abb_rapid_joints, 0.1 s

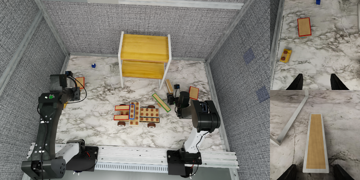R joints 2 110 32 45 -10 -6, 420 -264 13, 82 19 -54, 22 -97 0, 61. L joints 6 64 69 -60 1 1, 281 331 241, 57 4 -82, 7 -100 0, 45. Camera -91 0 981, 48 0 -88, 4 -100 2
T_ROB_R: MoveAbsJ [1.6,110.3,32.0,45.5,-10.0,-5.7], vmax, fine, tool0;
T_ROB_R: g_MoveTo 60.8;
T_ROB_L: MoveAbsJ [5.9,64.5,69.2,-60.1,0.6,1.4], vmax, fine, tool0;
T_ROB_L: g_MoveTo 44.8;

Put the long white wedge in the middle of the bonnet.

T_ROB_R: MoveAbsJ [1.8,111.3,33.0,47.2,-9.6,-4.9], vmax, fine, tool0;
T_ROB_R: g_MoveTo 61.2;
T_ROB_L: g_MoveTo 45.9;
